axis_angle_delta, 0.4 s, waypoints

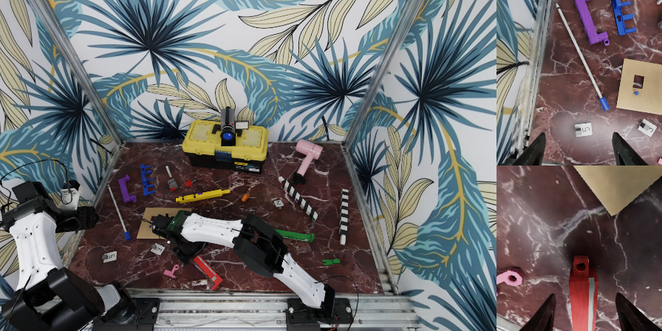R 172 116 25, 0 0 -100, 74 -67 0, 55. L 230 446 178, 42 6 -91, 16 -99 1, 63. Camera -109 -63 898, 62 -1 -79, 0 -100 2

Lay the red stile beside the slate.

right position: 0.0 0.1 -0.9; rotation: -0.09 0.81 -0.59 0.4; gripper: 1.6
left position: 0.0 0.0 0.0; rotation: 0.98 -0.01 -0.19 0.5
